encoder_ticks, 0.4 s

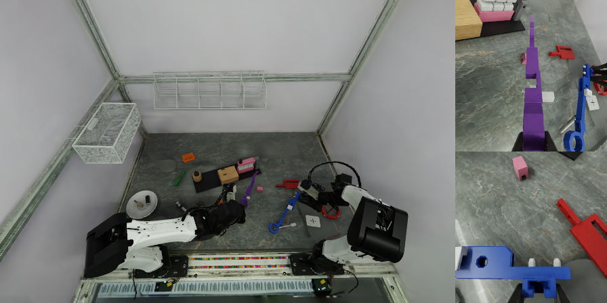R joints -25 84 41 -40 -43 -83, 262 -303 68, 36 58 -73, 86 -51 2, 26. L joints -68 75 39 -2 -22 -54, 193 -11 144, 61 -53 -58, -24 -83 50, 16. Camera -114 58 871, 64 -2 -77, -2 -100 1
1763,3009,2510,1591,1555,1105,26,1273,2902,2494,2023,1795,1436,16

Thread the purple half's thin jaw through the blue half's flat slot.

1760,3005,2522,1558,1527,1091,14,1250,2974,2412,2190,1704,1649,0
